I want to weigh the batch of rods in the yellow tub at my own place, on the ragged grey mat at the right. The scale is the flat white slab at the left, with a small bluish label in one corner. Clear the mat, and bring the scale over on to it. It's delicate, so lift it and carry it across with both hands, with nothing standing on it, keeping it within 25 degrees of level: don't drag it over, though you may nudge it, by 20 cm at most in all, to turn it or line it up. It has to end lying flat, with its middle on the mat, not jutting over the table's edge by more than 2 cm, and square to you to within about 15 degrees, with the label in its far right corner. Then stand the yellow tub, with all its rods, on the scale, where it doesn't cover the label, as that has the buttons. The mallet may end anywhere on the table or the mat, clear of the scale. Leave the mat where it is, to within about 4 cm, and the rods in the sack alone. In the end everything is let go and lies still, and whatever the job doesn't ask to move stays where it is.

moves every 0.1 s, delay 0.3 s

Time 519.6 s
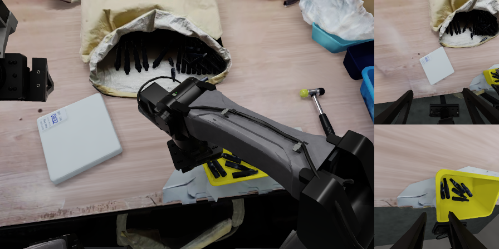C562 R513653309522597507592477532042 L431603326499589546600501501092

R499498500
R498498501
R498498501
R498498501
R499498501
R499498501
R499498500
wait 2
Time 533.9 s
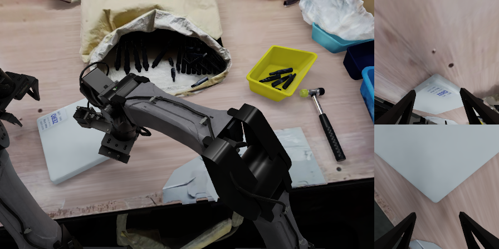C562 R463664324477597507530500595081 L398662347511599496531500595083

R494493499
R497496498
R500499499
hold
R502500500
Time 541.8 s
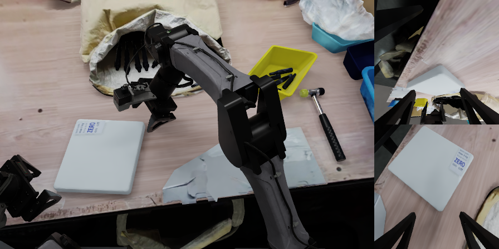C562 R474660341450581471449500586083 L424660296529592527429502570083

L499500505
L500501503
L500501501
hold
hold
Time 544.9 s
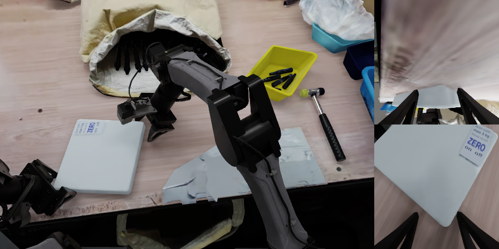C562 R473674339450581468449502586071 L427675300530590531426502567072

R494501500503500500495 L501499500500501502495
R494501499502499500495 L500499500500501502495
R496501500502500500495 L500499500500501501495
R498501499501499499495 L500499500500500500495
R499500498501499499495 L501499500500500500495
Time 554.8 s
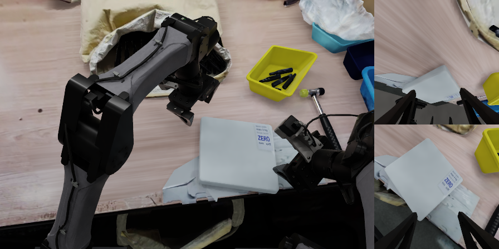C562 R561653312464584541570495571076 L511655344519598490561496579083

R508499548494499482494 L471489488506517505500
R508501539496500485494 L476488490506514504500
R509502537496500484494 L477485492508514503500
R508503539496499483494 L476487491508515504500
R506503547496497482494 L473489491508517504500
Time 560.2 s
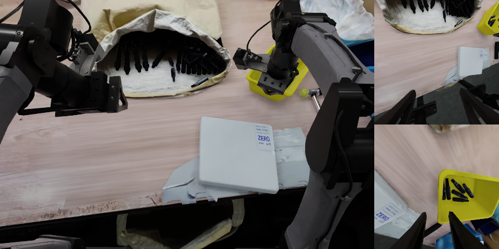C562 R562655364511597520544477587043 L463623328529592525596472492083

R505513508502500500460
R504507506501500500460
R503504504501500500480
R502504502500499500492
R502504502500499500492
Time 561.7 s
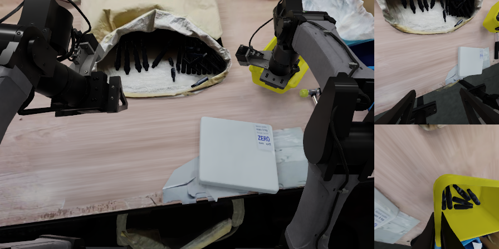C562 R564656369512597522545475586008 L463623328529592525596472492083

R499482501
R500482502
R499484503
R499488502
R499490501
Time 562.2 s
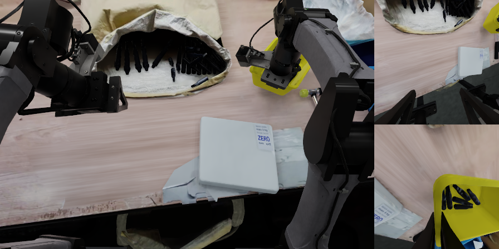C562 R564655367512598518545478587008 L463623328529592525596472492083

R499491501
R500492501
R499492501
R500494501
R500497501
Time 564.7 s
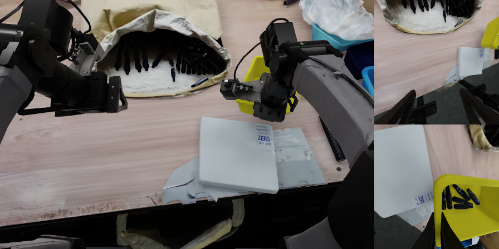C562 R551648339507597522524476594008 L463623328529592525596472492083

R474510461500488500492
R475510461499489500492
R483511474499493500492
R484512473498494499492
R484514467497494499492
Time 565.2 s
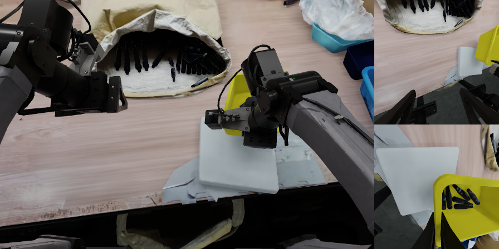C562 R542647325503597525510475596008 L463623328529592525596472492083

R480515459497492499492
R483519462497494498492
R488526467497496498492
R496532478496500497492
R500532489497502497492
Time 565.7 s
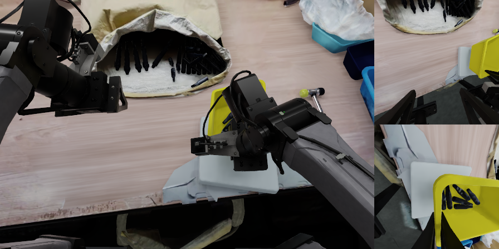C562 R533648312497596527495473596008 L463623328529592525596472492083

R499521499500503499492
R497514504
R498511503501502499534
R499511502500502498534
R501511499499502498525
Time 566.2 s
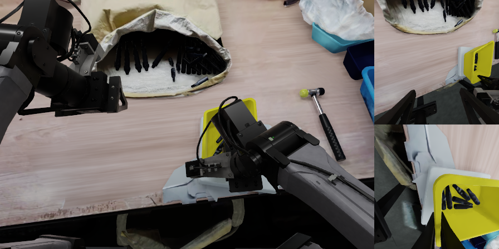C562 R531654304497597523491477597008 L463623328529592525596472492083

R502512496498502497500
R504513494497501496500
R504511494496501496500
R504508496497501497500
R502505498498500498500
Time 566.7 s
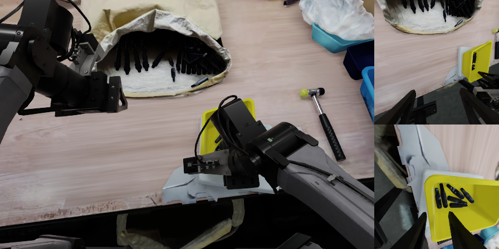C562 R529655306495596527492473596042 L463623328529592525596472492083

R502503498
R501500498
R501498498
R501485494
R501472491
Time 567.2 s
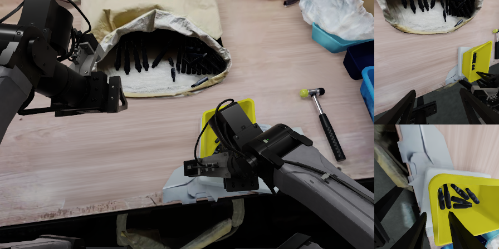C562 R530657305498597525493475597042 L463623328529592525596472492083

R501455489
R502441486499500501500
R505436484494501505500
R508437481488500508500
R508448480483499511500
R506458479479497513500
R502478477481495510500
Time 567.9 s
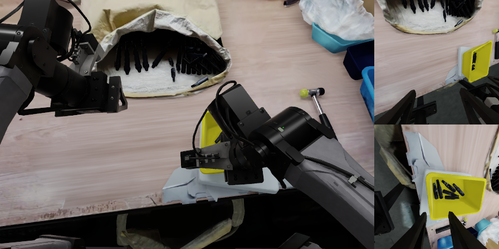C562 R528639305495596527493473596042 L463623328529592525596472492083

R499489478486494507500
R497494479490494505500
R497494484493495504500
R497493488495496504500
R497493490496497504500
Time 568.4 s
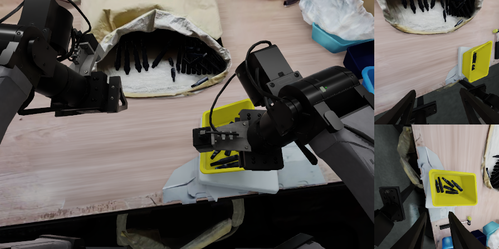C562 R531628304487598515497485599042 L463623328529592525596472492083

R498494492497498504500
R499496495498499502500
R500498497
R500498499
hold
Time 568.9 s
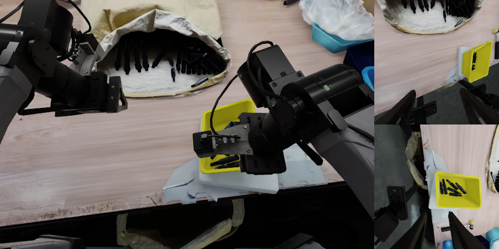C562 R530627301483598510494489599042 L463623328529592525596472492083

hold
hold
hold
hold
hold
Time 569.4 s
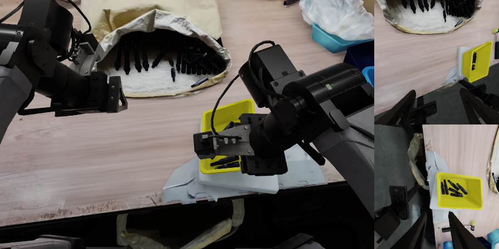C562 R530626300483598508494490599042 L463623328529592525596472492083

hold
hold
hold
hold
hold
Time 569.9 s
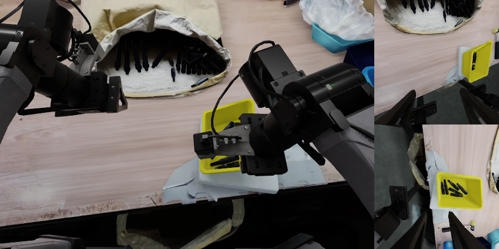C562 R530626300483598508494490599042 L463623328529592525596472492083

hold
hold
hold
hold
hold
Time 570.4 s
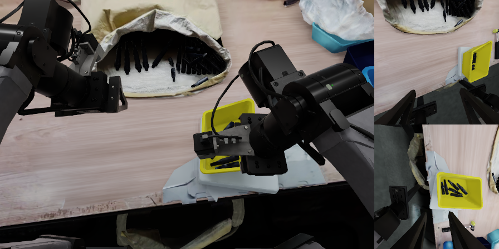C562 R530626300483598508494490599042 L463623328529592525596472492083

done
